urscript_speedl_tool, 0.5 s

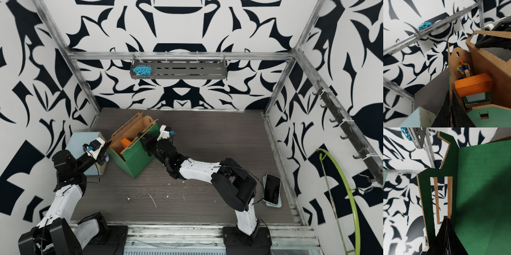R -220 648 467, -74 1 67, 1 100 -1, 0. L -358 671 442, 51 11 85, 75 41 -51, 2. Camera 914, 1 78 62, 100 -1 0

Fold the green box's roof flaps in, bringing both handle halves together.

speedl(in_tool([-0.002, -0.005, -0.045, -0.01, 0.00, 0.01]), a=5) # right
rq_move(255) # right
speedl(in_tool([0.001, 0.001, 0.001, 0.00, 0.00, 0.00]), a=5) # left
rq_move(255) # left
